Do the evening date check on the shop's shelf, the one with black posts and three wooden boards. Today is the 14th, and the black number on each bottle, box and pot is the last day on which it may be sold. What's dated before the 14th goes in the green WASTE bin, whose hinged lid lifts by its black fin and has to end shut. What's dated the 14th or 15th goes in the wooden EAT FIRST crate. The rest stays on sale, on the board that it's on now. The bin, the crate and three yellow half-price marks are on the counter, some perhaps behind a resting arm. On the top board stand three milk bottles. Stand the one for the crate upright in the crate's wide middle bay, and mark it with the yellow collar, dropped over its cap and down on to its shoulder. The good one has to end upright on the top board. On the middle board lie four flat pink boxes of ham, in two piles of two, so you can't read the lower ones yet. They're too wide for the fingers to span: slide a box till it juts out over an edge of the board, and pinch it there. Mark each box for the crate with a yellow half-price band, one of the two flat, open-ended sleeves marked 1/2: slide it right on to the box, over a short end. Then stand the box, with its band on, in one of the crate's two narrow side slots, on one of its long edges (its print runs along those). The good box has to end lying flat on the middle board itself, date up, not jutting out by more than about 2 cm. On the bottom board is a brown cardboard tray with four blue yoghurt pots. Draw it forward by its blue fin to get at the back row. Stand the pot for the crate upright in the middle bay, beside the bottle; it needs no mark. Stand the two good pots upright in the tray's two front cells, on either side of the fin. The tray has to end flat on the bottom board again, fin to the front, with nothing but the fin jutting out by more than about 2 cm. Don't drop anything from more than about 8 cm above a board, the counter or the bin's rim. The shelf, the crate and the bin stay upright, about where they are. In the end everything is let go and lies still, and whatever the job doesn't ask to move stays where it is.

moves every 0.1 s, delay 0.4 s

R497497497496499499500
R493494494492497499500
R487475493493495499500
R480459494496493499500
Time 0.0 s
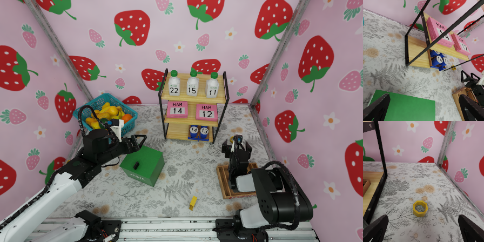C550 R573672358529521593595484474092 L454642343553545572579443478091

R474449495498492501495
R471449493498491502495
R468450492497491503492
R467450492498490505495
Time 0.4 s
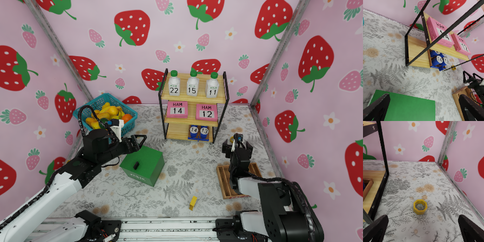C550 R570663356526522594596484477092 L454642343553545572579443478091

R464448493499490507493
R464447493499490509495
R461445495499490509492
R460443496499490510494
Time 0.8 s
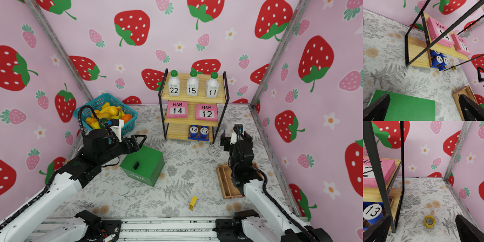C550 R560642355515518597598487487082 L454642343553545572579443478091

R459445499499490509491
R459449503497491509494
R459455507495491506491
R459455508494491505493
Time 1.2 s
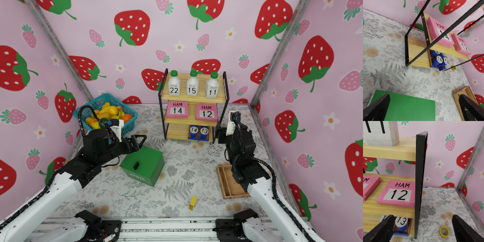C550 R546621354501515599600495500073 L454642343553545572579443478091

R461453512494491502488
R461451515495491500491
R464454524496491498494
R466459530496491497500
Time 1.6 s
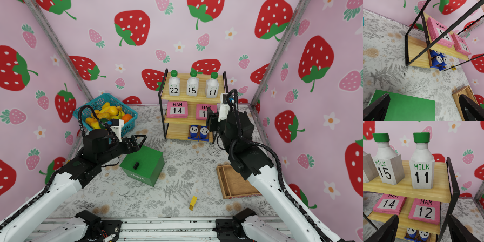C550 R531603357488516598599502512061 L454642343553545572579443478091

R476477526496494496500
R486492518496496496500
R495503509496497496500
R498500506498498498500
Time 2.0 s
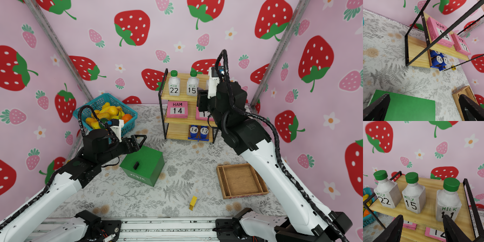C550 R519584366480516596598503520051 L454642343553545572579443478091

R498495506
R499494507
R499493508502500499500
R499493509
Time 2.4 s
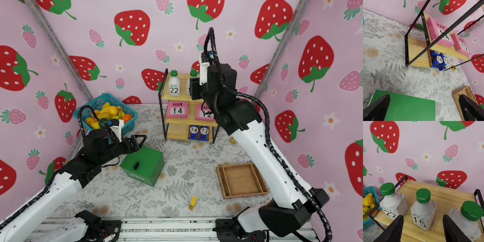C550 R515584372476521595597501524051 L454642343553545572579443478091

R501493506
R502493504
R503493501
R502493500
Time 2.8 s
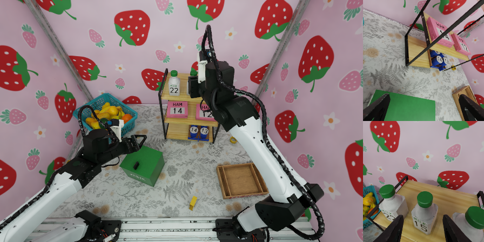C550 R513584374476522595597500525051 L454642343553545572579443478091

R502493500
R502493500
R502493500
R501495500
R500498500
hold
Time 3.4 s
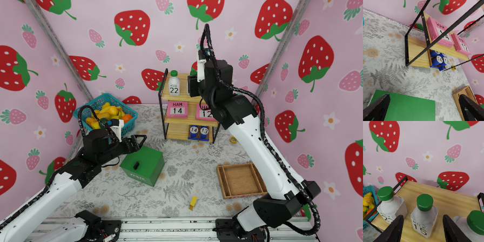C550 R514583375476522595597500525051 L454642343553545572579443478091

hold
hold
R498504509
R496507516501499501500
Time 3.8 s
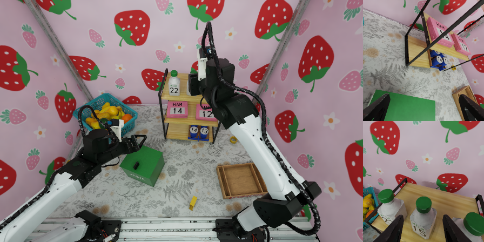C550 R514582375476521595597500525051 L454642343553545572579443478091

R496507516
R496505516
R496502513
R496502512502500501500
R497502511
R497501510
R498497509
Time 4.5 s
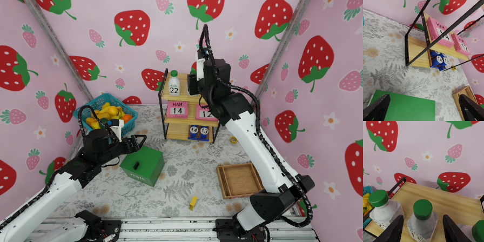C550 R513585380476522595597500525051 L454642343553545572579443478091

R499494508503500501500
R499494508503500501500
R499494507503500501500
R499494505503500502500
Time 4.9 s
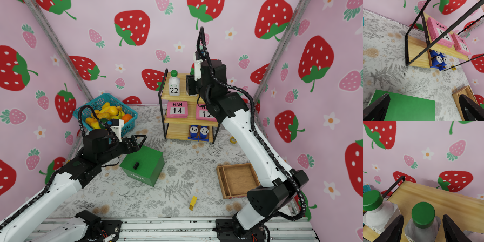C550 R512589383476523594597499525051 L454642343553545572579443478091

R499494503503500502500
R499492501503500502500
R500493501503500502500
R500493501
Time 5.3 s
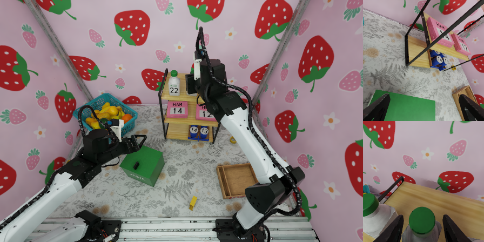C550 R512590385476524594597499525051 L454642343553545572579443478091

R500493501
R500495501
R500497500
hold
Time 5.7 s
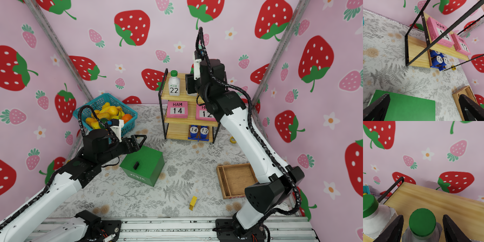C550 R512589385476523594597499525051 L454642343553545572579443478091

hold
hold
hold
hold
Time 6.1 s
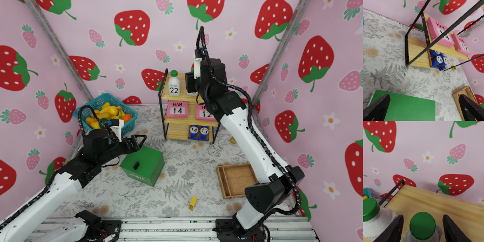C550 R511588386476520595597500525051 L454642343553545572579443478091

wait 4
R500500499499500500460
R501499499500500500460
R500499499500500500468
R500499499500500500473
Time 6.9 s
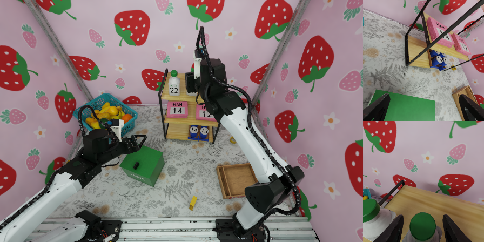C550 R511588386476520595597500525051 L454642343553545572579443478091

R500499499500500500473
R500499499500500500473
hold
hold
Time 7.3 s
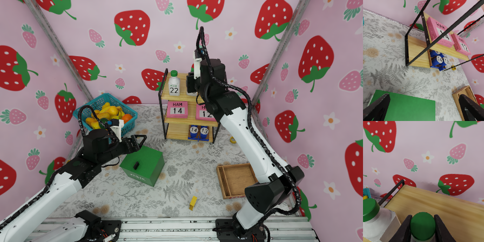C550 R511588386476520595597500525028 L454642343553545572579443478091

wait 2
R501495498497500499490
R502492496495500497490
R503478489496500498490
R503468485
R500464473502497503490
R498463464504495507490
R490480457503490509490
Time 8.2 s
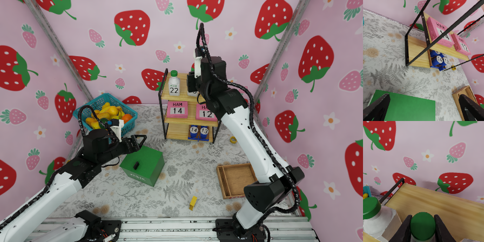C550 R512586384476524594597499525028 L454642343553545572579443478091

R485486451503485511490
R485488454504484512490
R491492463506485509490
R498499470507485506490
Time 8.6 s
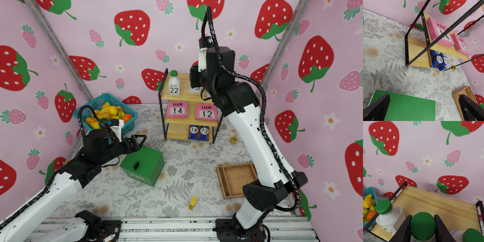C550 R513578378474524594596501527028 L454642343553545572579443478091

R504508472507485502490
R503501480508488501490
R510497484510491499490
R514497486511492497490
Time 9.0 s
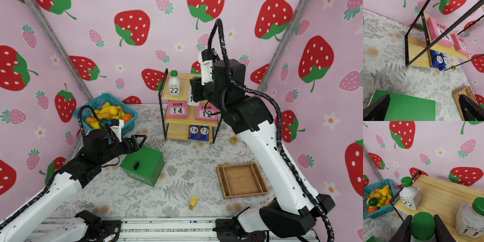C550 R511583362458527587591508541028 L454642343553545572579443478091

R522505485510493494490
R517502488509494494490
R517502488510493494490
R518506488509493493490
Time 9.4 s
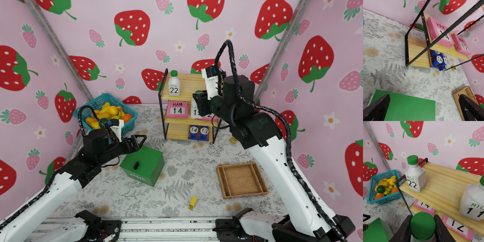C550 R516592355452530583587506548028 L454642343553545572579443478091

R524513487508494491490
R518507489508494493490
R517508488508494493490
R518512488508494492490
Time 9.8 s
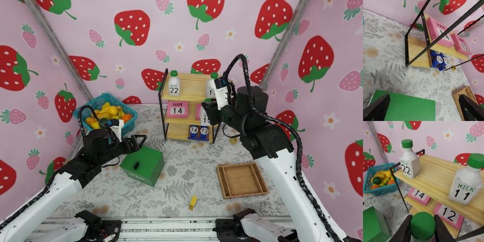C550 R524597352452532582586501550028 L454642343553545572579443478091

R522518487507494491490
R515510490507494493490
R514511490507494493490
R515515488506493493490
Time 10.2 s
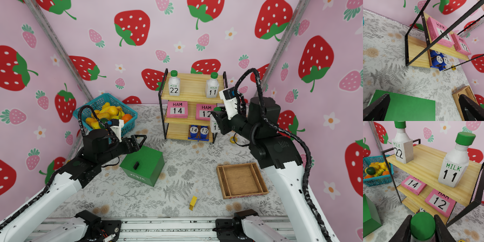C550 R534605347454534582585493552028 L454642343553545572579443478091

R521522486506494493490
R513514490506494494490
R510515489506493496490
R512517489506493497490
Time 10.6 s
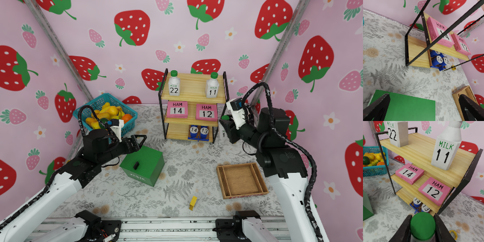C550 R541611344455536582584487552028 L454642343553545572579443478091

R518524486505494497490
R511514491505494497490
R507513491506493499490
R509517489507494501490
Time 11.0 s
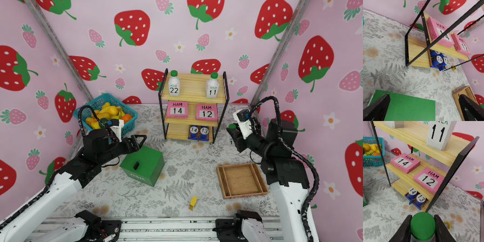C550 R550621339457537582584483552028 L454642343553545572579443478091

R515526486506495503490
R509516490506495502490
R506514492507494503490
R508515491508495504490
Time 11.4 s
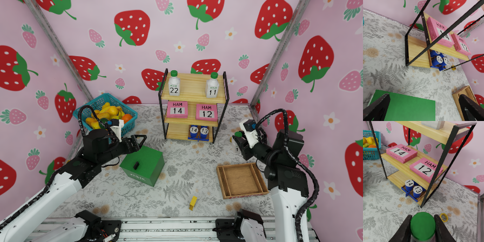C550 R556628335458536583585482550028 L454642343553545572579443478091

R514524487507498507490
R510519490505498506490
R506519490506497507490
R505519490507497507490
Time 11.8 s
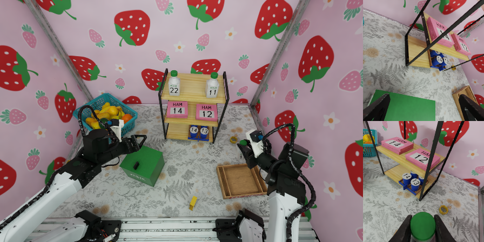C550 R563637332460533585587484547028 L454642343553545572579443478091

R506524488506498508490
R505522489506498508490
R500510493506496505490
R496508495506495505490
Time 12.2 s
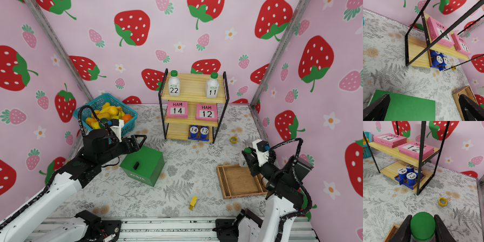C550 R569647328463530588591491541028 L454642343553545572579443478091

R494507496505495504490
R494511496503496505490
R495510496503496505490
R495508497503496505490
